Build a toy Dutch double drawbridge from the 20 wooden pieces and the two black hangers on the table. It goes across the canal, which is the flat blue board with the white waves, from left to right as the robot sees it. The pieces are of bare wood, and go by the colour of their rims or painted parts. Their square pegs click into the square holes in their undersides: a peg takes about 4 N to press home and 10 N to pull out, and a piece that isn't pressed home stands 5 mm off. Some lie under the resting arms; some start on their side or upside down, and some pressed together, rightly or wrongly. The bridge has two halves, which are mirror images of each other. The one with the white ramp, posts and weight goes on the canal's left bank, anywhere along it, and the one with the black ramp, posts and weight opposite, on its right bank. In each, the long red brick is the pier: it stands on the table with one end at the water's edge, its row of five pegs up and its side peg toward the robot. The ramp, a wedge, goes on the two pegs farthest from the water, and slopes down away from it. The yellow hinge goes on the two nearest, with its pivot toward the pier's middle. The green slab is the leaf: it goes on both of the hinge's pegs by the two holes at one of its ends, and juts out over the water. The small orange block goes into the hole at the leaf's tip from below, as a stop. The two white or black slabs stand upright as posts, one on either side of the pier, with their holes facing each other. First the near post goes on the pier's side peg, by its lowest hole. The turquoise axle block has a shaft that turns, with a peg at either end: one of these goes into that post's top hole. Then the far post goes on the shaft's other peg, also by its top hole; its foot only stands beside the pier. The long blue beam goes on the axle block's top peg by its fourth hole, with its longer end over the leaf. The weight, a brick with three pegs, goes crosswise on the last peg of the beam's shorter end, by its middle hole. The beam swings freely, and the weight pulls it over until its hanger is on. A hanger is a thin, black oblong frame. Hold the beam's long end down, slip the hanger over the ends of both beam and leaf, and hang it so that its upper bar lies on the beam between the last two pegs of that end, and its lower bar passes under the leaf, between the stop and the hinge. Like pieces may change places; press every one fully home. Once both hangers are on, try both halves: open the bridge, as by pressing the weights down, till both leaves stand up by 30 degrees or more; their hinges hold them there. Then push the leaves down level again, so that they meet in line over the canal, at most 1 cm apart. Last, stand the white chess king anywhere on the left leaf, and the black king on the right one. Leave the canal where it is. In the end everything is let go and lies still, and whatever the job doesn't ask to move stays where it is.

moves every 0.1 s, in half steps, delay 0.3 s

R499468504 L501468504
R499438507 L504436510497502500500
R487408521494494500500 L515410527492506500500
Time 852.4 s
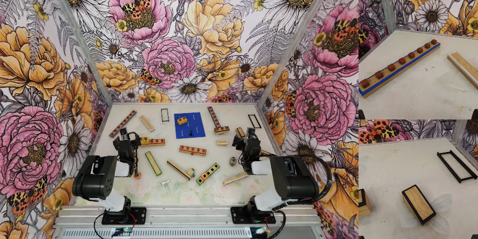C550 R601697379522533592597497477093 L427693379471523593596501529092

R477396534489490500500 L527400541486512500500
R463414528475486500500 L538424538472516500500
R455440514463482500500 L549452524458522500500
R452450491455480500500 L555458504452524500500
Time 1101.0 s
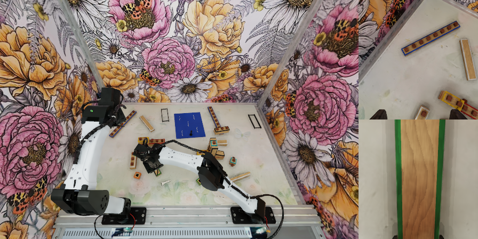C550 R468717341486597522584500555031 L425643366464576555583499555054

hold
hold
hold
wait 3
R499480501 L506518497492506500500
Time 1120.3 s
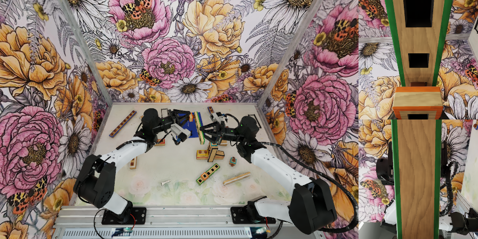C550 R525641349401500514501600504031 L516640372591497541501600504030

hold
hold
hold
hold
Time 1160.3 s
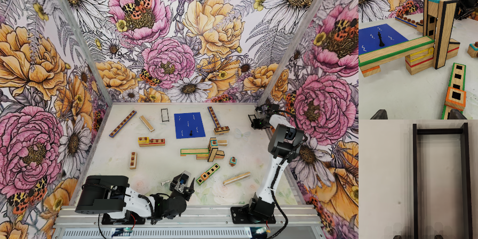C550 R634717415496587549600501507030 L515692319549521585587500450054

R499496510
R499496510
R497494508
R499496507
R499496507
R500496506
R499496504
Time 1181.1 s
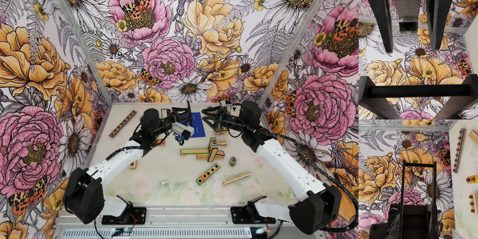C550 R530635370416521551523597497050 L515633368585502553506599488047

R570618616514512421500 L500506503
R575624609512508418500 L503506503
R580630595506502415500 L503506503
R586634587503498415500 L503508503
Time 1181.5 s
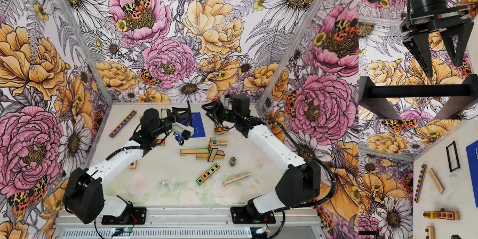C550 R537651390433541562554584502058 L515633368585502553506599488047

R592638575497492415500 L501508504
R597642567493488414500 L501506504
R600644555488482414500 L501506504
R600644544482480417500 L503508503
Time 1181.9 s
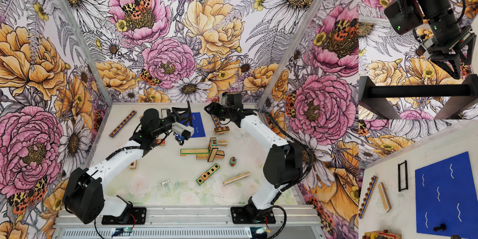C550 R548670405454562564583556506058 L515633368585502553506599488047

R592634530480478426500 L503506503
R585624520478478435500 L503506503
R564606516480482452500 L501506504
R547592519485488465500 L500506503
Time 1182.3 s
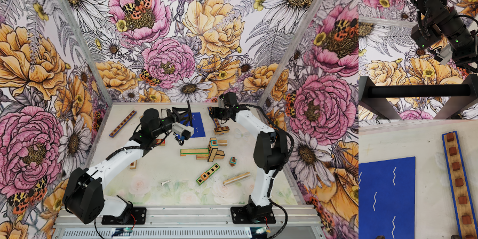C550 R561691415476578558597521512058 L515633368585502553506599488047

R528562509487494479500 L500506503
R517538503490498487500 L501506504
R513518501493500493500 L503506503
R511512500493502496500 L503506503
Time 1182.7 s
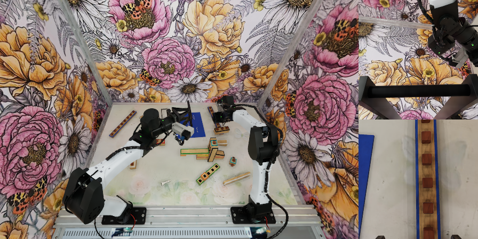C550 R568704418487585552598503520058 L515633368585502553506599488047

R511516497492504497500 L501506501
R510518496492504497500 L500506503
R511518494492504497500 L501508504
R511520494492504497500 L500506503
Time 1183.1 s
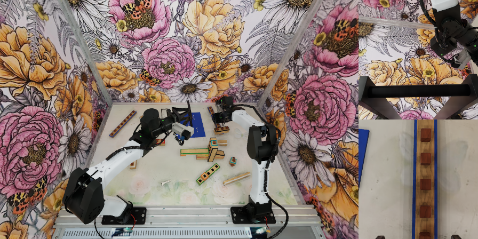C550 R568704418488585552597500522058 L515633368585502553506599488047

R509520494490504499500 L501506501
R510520493490504499500 L503506503
R509520494490506499500 L503506503
R511520494490506499500 L500506503
R510520496490506499500 L500506503
R509520494490504499500 L501506504
R509520494490504499500 L503508503
R510520493490506499500 L501506501
R510520493490506499500 L503506503
R510520493490506499500 L501506501
R510520493490506499500 L500506503
R510520493490506499500 L500506503
R509520494490504499500 L501506504
R509518494493504499500 L503506503
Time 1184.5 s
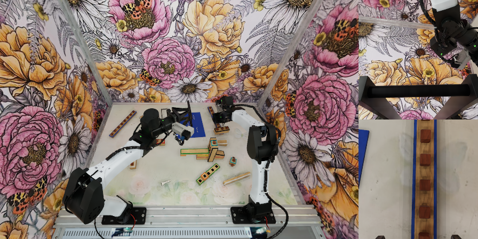C550 R568704418488585552597500522058 L515633368585502553506599488047

R506512494494504500500 L501506501
R503506497 L501506501
R501504496 L503506503
R501504499 L503506503
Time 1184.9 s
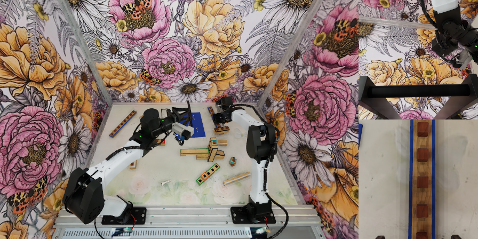C550 R569706418490586550598499522058 L515633368585502553506599488047

R501504499 L501506501
L500506503
R503518508 L500506503
R501530516501502501500 L500506503
R501534518 L503506503
R501532518 L503506503
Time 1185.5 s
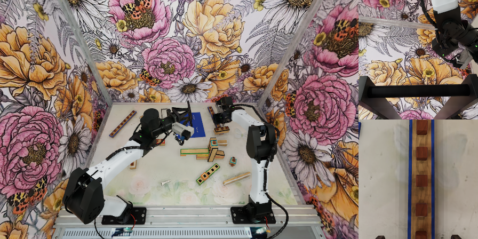C550 R569706418490586549598499521058 L515633368585502553506599488047

R500524520 L501506501
R499516521 L500506503
R497512523 L503506503
R497504520 L503506503
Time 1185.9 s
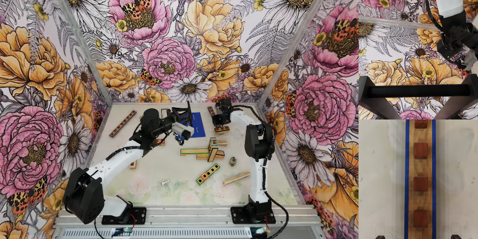C550 R570712419490587548598499521058 L515633368585502553506599488047

R499506518 L501506501
R499508518 L500506503
R497512520 L503506503
R499510516 L503506503
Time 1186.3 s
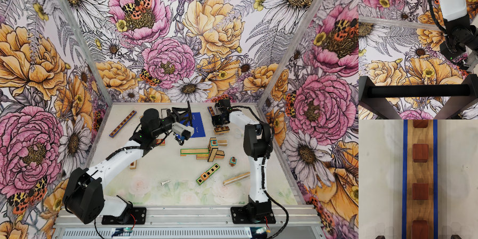C550 R569714421490587548598499521058 L515633368585502553506599488047

R499504513 L501506501
R499498510 L500506503
R499496510 L500506503
R499496510 L501506501
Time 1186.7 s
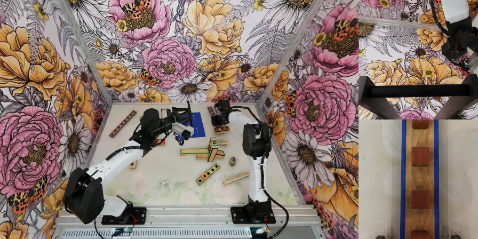C550 R569716422490587548598499521058 L515633368585502553506599488047

R499498510 L503506503
R499498510 L503506503
R499498510 L501506501
R499498510 L501506501
R499498510 L501506501
R499498507 L501506504
R499498504 L500506503
L501506501
L501506501
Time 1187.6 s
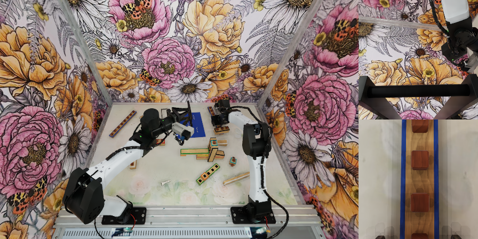C550 R569716423490586550598499521058 L515633368585502553506599488047

L501506501
L500506503
L501506501
L501506501
L501506501
L501506501
L501506501
L501506501
L500506503
L500506503
L500506503
L501506501
R500502500500500500460 L501506501
R500500500500500500460 L501504501
R500502500500500500462 L501504501
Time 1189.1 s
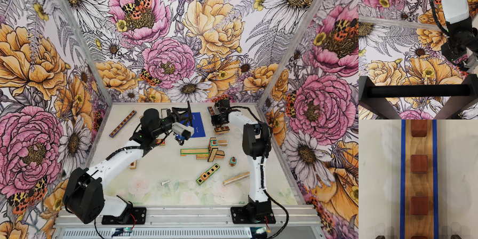C550 R569716423490586550598500520058 L515633368585502553506599488047

R500502500499500499471 L501504501
R500502500499500499470
R500502500500500500470
hold
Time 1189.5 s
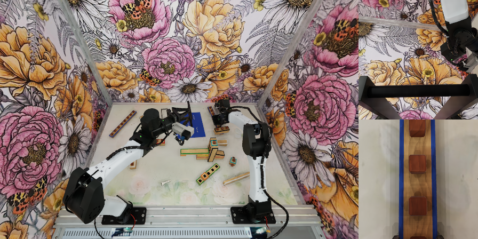C550 R569716423490586550598499520031 L515634368585502553505599488047

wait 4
R499482501 L511510497483496494490
R499464504 L524522493468494490490
R494430497500494500490 L540540486443486483490
R489398489501486499490 L548558483427480480490
R479378456497468494490 L547570479414472479490
R466356426494452491490 L541578479407464477490
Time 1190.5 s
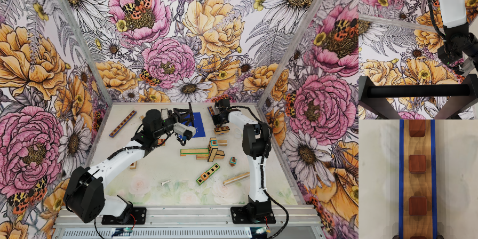C550 R569714424490586550598499520031 L519635366585504552510597477047

R456332402496438493490 L534580475407456477490
R448320391499428493490 L530578470407452477490
R444332373499422496490 L521576462411444476490
R440354357496416496490 L517572458414438476490
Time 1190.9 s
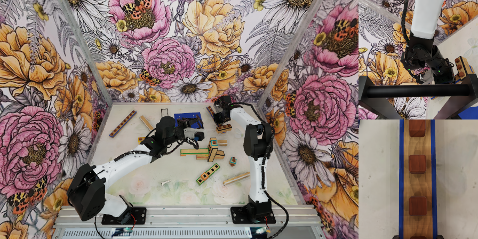C550 R568704417487590542594497534031 L530646359581518555523577441047

R440378343492412497490 L509564449419432473490
R442394334492410497490 L503560443427426472490
R444408327493404501490 L490546439436420467490
R443416320494400506490 L483536438446416466490
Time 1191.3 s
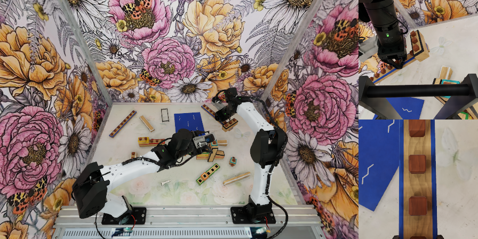C550 R562682401476590536576495564031 L537659348572537559544542421047

R445432320494402508490 L475520449460422469490
R448444326494404511490 L468510462473428470490
R454460343496414513490 L466498489486444480490
R461470358496424516490 L469492508494460489490
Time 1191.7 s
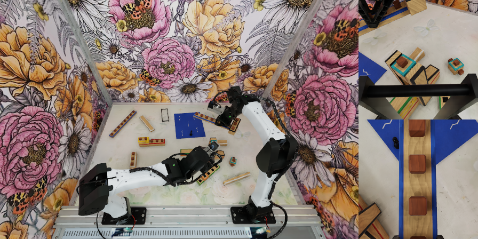C550 R555671381464591522543495590031 L539668334558548566571510431047

R472492390496444513490 L476486518501474496490
R479510414496458513490 L480484517504484501490
R483506438496474510490 L486484514506488503490
R485494456499482510490 L487486513506492506490
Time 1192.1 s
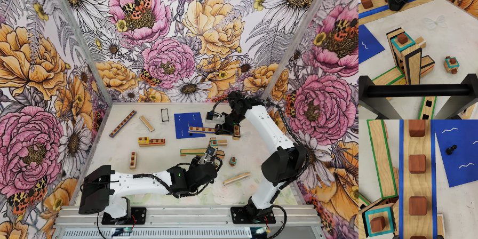C550 R551668365456590508509496599031 L537670330549549572583497445047

R483478469501488510490 L489486511506492506490
R485476467501490510490 L489486511506494506490
R486478466499490510490 L489486511506494506490
R486478463497490508490 L489486511507494507490
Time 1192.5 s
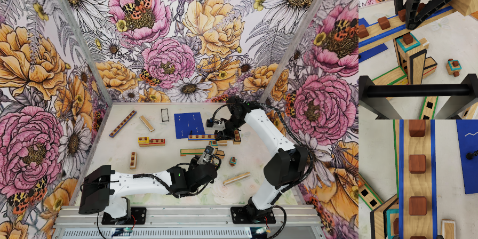C550 R550672362455589504502497600031 L537670330549548573584496447047

R486478463497492508490 L489486511507494507490
R487478465497492508490 L489486511507494507490
R487478465497492508490 L489484511507494507490
R487478465496492507490 L489486511507494507490
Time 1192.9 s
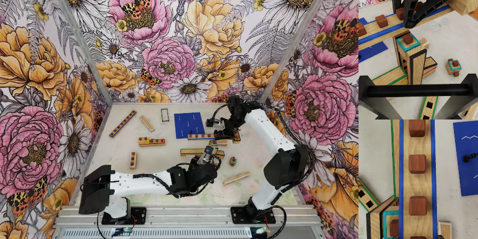C550 R550672362455589504501496600031 L537670330549548573584496447047

R489478463496492507490 L490486510506494506490
R487478465497492508490 L491490508506496506490
R487478465497492508490 L491490508504496504490
R487478465496492507490 L493490507504496504490
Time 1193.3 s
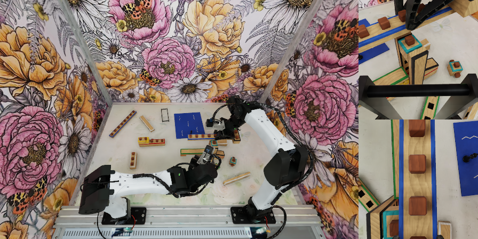C550 R550672362455589504501496600031 L536669331548548574585496448047

R487478465496492507490 L493490507504496504490
R487478465496492507490 L493490507504496504490
R487478465496492507490 L493490507504496504490
R487478465497492508490 L493490507504496504490
R490480467496494507490 L494492506504496504490
R493484473497496506490 L494494506503498506490
R496492479494498503490 L496494504
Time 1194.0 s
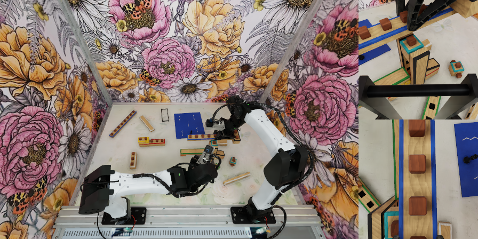C550 R549671361454589503499496600031 L536669331547548574585497448047

R499496482 L496494504
R497498483 L496496504
R499498484 L496496504
R499496484 L496496504
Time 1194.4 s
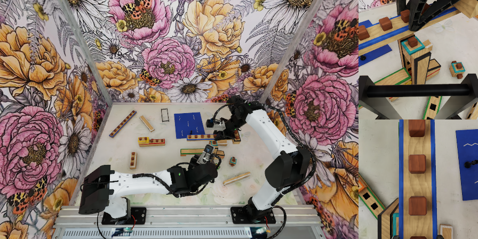C550 R549669359452588503498495600031 L536669331546548575586497449047

R499496484 L496496504
R499502484 L496496504
R499508484494498503490 L496496504
R500512483494498503490 L496496504
R500512483493498504490 L496496504
R500510483493498504490 L496496504
R500502486496498504490 L497496503
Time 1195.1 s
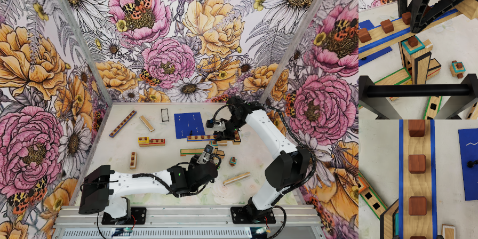C550 R549671358453588501498498600031 L536669331546548575586498449047

R499500487 L497498503
R500498489
R500498489
R499498490
